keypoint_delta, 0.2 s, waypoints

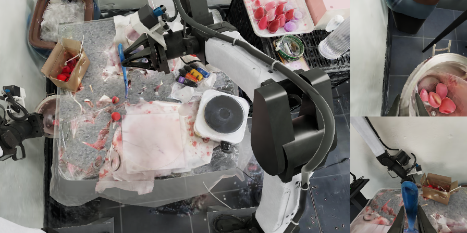R -83 502 286, -96 14 -24, -22 16 96, 16. L -377 733 210, 0 81 58, 99 -9 14, 18. Camera 682, 5 96 29, 100 -5 0

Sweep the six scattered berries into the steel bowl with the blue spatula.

R502509496496502515503498484 L500500500483501498517498503
